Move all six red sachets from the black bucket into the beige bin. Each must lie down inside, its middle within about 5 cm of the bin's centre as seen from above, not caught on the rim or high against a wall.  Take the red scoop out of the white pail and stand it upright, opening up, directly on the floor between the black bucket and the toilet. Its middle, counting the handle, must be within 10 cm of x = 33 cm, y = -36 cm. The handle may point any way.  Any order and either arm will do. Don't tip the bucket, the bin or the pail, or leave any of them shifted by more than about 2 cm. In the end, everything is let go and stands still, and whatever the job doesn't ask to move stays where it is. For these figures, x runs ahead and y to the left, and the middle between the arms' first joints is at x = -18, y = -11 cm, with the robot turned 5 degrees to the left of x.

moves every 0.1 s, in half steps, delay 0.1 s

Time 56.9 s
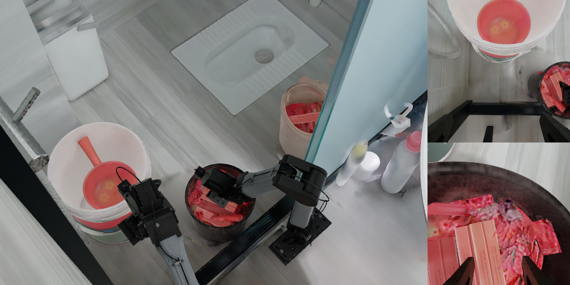C562 R504926432471587541561484578052 L451843373468588536576500565092

R436496499474476527500
R453494503483482520500
R466504509492488513500
R473514516499494506500
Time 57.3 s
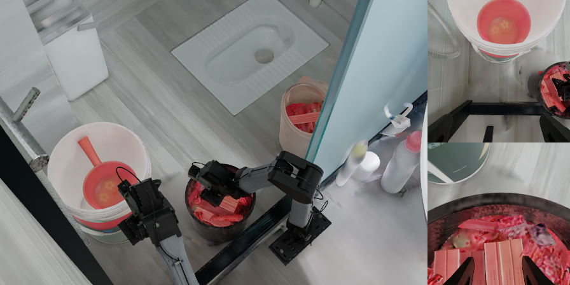C562 R495927429457587524554503584052 L451843373468588536576500565092

R480520523
R486518528508502501500
R490514529510502501500
R494508529510504501500
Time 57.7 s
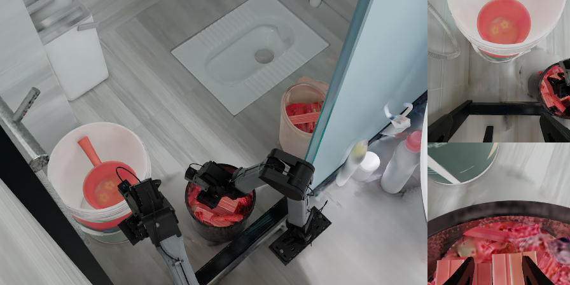C562 R492931429455587520551507586052 L451843373468588536576500565092

R496506528508504499500
R496508528508504499500
R496512528508504499500
R498518526508504497500
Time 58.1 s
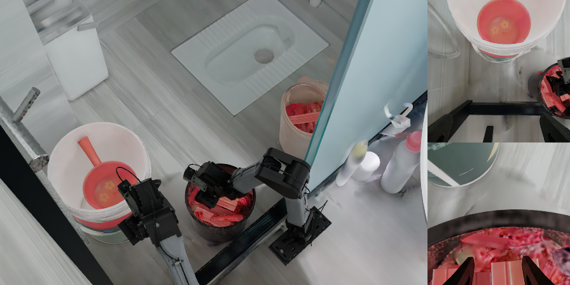C562 R490933430454586521551507586052 L451843373468588536576500565092

R504518525507504495500
R509516522507504495500
R507506523508504497500
R509508522507504497500
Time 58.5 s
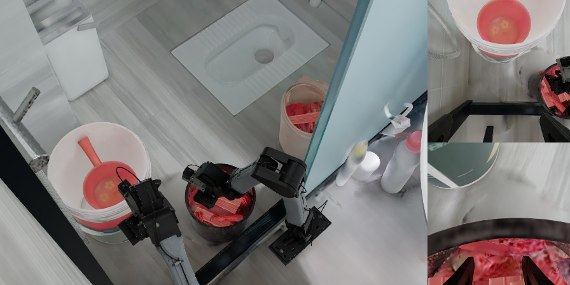C562 R489934430453586521551507586052 L451843373468588536576500565092

R509508522507504497500
R509508522507504497500
R511508520507504495500
R512506514505502495500
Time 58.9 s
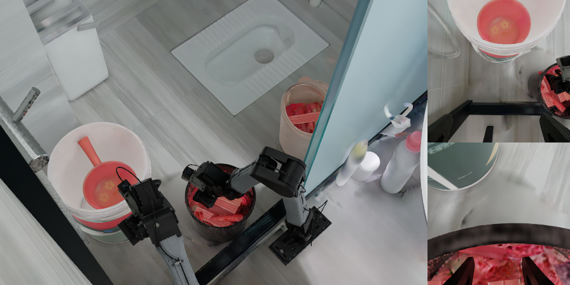C562 R489934431453585522551507586052 L451843373468588536576500565092

R510506514505504495500
R510506514505504495500
R511506510503504496500
R509506509
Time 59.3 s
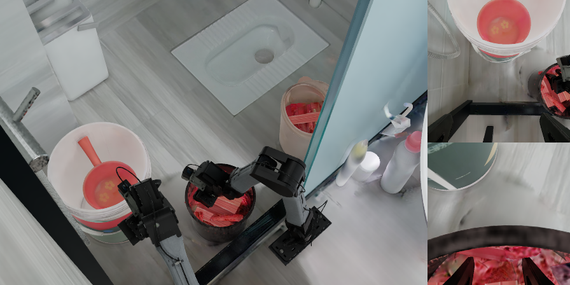C562 R489934432453585522551506586052 L451843373468588536576500565092

R509506505
R508506503
R508506501
R506506501
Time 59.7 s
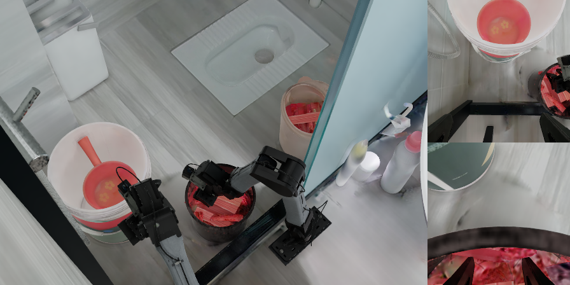C562 R489934433453585524552505585052 L451843373468588536576500565092

R506504501
R506504499
R506504499
R506504499
R506504499
R506504499
R506504499
R506504499
R506504499
R515502494
R524500489
R524500489
R529500484
R529500480
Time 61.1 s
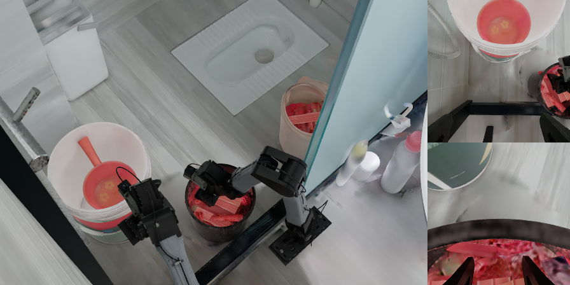C562 R491934433454585524553504585052 L451843373468588536576500565092

R529500478
R521500481
R521500481
R521500479
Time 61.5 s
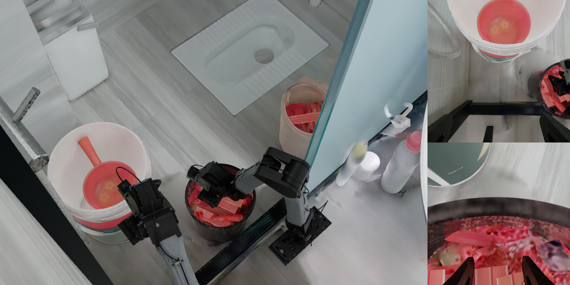C562 R493934432454585525553504584052 L451843373468588536576500565092

R526500475
R524500477
R517500478
R511500481
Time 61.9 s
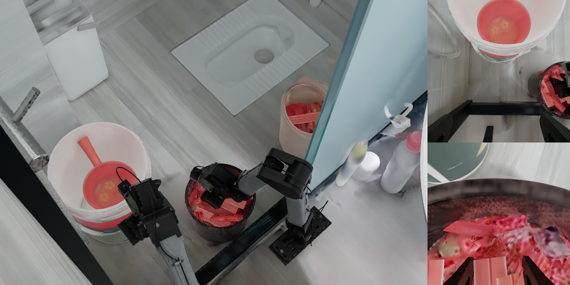C562 R496934431455585526554503584052 L451843373468588536576500565092

R509500483
R509500483
R509500483
R506500485
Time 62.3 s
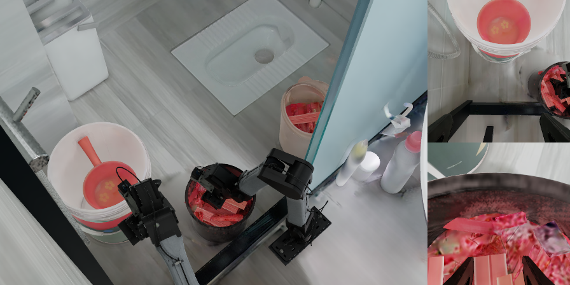C562 R497934431455585526554503584052 L451843373468588536576500565092

R502500488
R499498492
R497500493
R497498493
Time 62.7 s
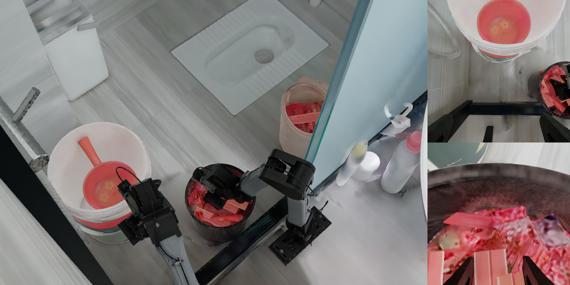C562 R498934430455586525554503584052 L451843373468588536576500565092

R497498495
R497498495
R494498497
R494498497
R496498497
R496498497
R496498497
R496498497
R496498497500498500470
R496498497500498500470
R497498504502500500486
R499500506502502500491
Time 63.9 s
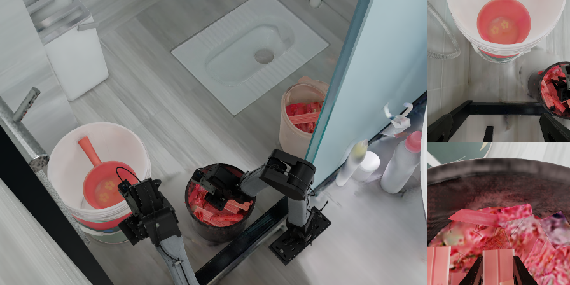C562 R497934429455586524552504585032 L451843373468588536576500565092

R499500506502502500491
R499500504502502500491
R499500504
hold
R497488504503502505490
R497474506505502509490
R499444504510502518490
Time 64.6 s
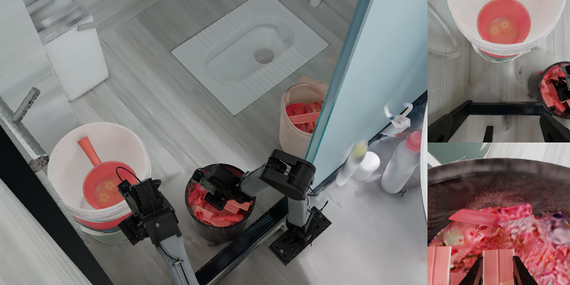C562 R498934429455586524552504585032 L451843373468588536576500565092

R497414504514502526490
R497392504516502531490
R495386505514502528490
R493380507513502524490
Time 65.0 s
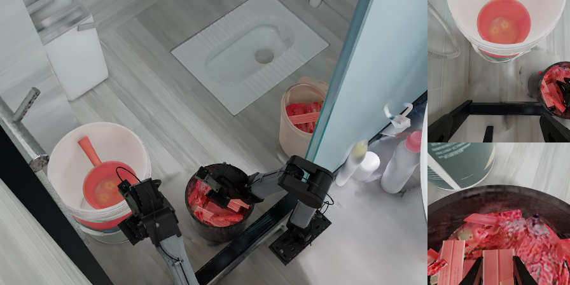C562 R498923428446579528552505586032 L451843373468588536576500565092

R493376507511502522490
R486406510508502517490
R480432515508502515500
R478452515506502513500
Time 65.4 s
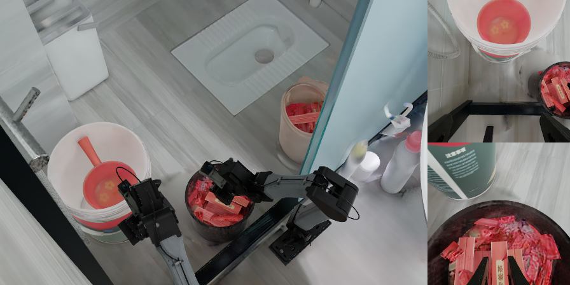C562 R500911427442575530551505586022 L451843373468588536576500565092

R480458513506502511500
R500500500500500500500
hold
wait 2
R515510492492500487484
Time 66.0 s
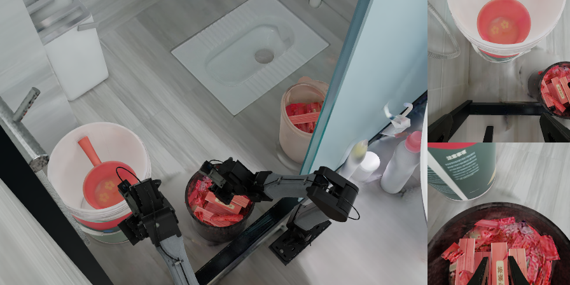C562 R500910428442575530551505586022 L451843373468588536576500565092

R528520486486500472484
R526516488484498467495
R515502494486498472500
R517504492486498472500
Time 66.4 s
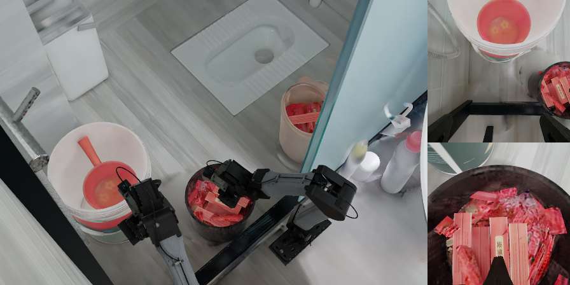C562 R508917423459588521552504585001 L451843373468588536576500565092

R519508493484498469500
R519510493484498469500
R519512493484498469500
R519514493482498469500
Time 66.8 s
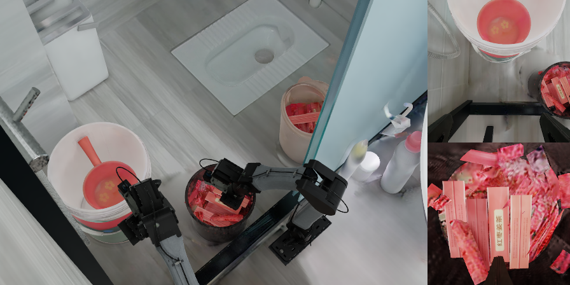C562 R516920419480598510552502586001 L451843373468588536576500565092

R521516493483498467500
R521516493483498467500
R523518491483498467500
R523518493483498467500
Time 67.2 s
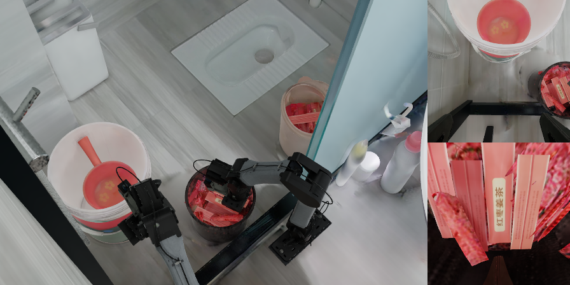C562 R523924415504600498551500586001 L451843373468588536576500565092

R525520492483498467500
R519518495486500472500
R512518498487500476500
R503520505494500487500
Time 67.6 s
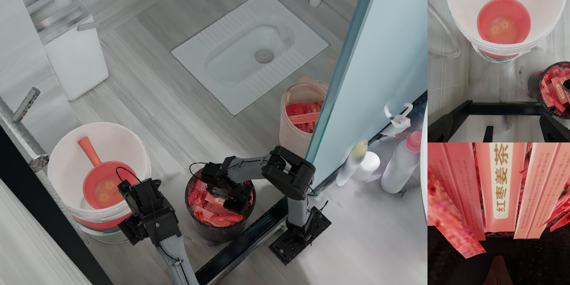C562 R530928412525596487550499587001 L451843373468588536576500565092

R497522508
R495520509
R495516507
R501516506
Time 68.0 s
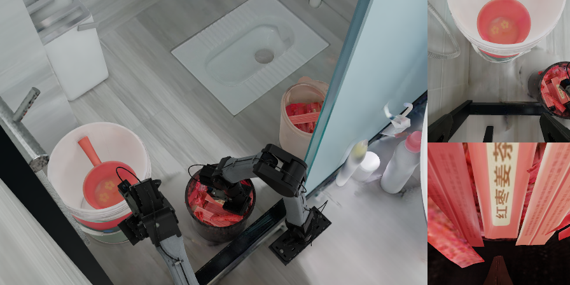C562 R530930411529595484550499587001 L451843373468588536576500565092

R501518504
R505522505
R508524503
R510522499
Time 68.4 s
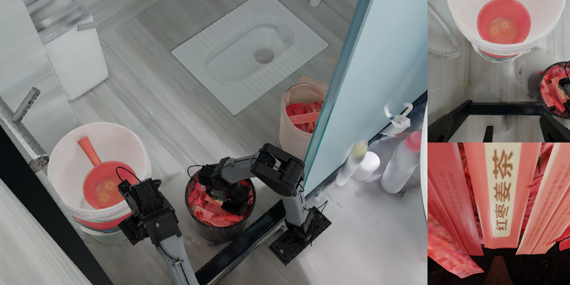C562 R529933412527595485550499587001 L451843373468588536576500565092

R512516500
R510510499
R510508501
R510508501
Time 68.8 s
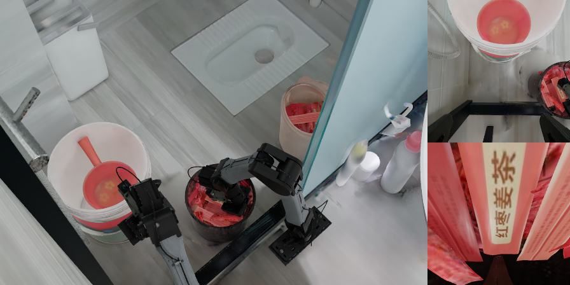C562 R529934412528595485550499587001 L451843373468588536576500565092

R510508501
R508506499
R508506501
R508506501
R508506501
R508506501500500498505
R508506501
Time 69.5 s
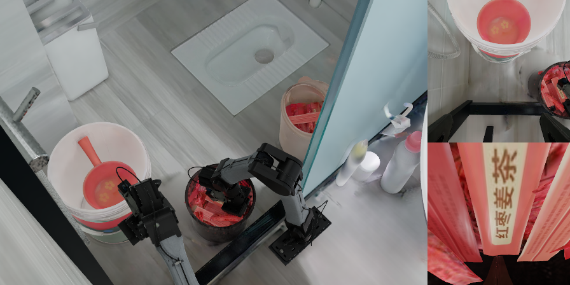C562 R529934412528595485549499587001 L451843373468588536576500565092

R508506501
R508506499
R508506499
R508506499
R495502505
R484500512
R471500518
R460500525
